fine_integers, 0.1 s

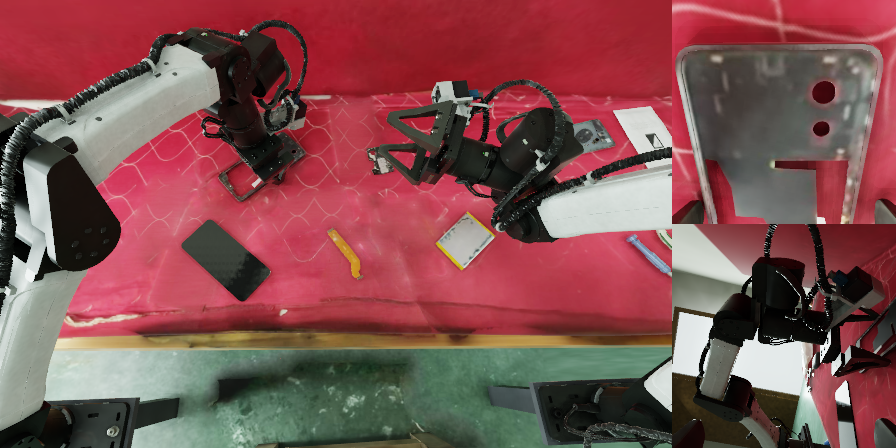R 374 -89 164, 35 94 4, 20 -3 -98, 93. L 436 128 14, 4 -6 -100, -76 -66 1, 93. Camera 63 6 554, 41 -2 -91, -3 -100 1
37426,-8888,16390,-15378,1236,-4437,9294,43574,12796,1370,28226,-12881,1030,9329

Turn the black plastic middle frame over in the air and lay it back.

37429,-8909,16658,-15291,1170,-4520,9369,44053,12706,-758,28056,-13220,1118,9400
